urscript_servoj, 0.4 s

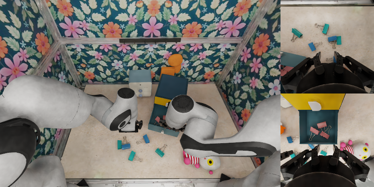R joints -15 -16 3 -158 -19 146 35, 297 -94 181, 21 -7 -98, -32 -95 0, 51. L joints -16 -6 28 -155 5 150 96, 322 126 127, -1 0 -100, 2 100 0, 50. Camera -51 77 889, 65 -1 -76, -3 -100 -1
servoj([-0.2599, -0.2739, 0.0517, -2.7553, -0.3374, 2.5516, 0.6146]) # right
rq_move(102) # right
servoj([-0.2839, -0.1071, 0.4831, -2.7120, 0.0914, 2.6097, 1.6749]) # left
rq_move(105) # left

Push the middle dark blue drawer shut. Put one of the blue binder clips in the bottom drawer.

servoj([-0.2752, -0.0481, 0.1294, -2.6808, -0.5181, 2.6771, 0.8627]) # right
servoj([-0.2364, -0.0360, 0.5278, -2.7817, 0.0468, 2.7485, 1.6260]) # left
rq_move(135) # left
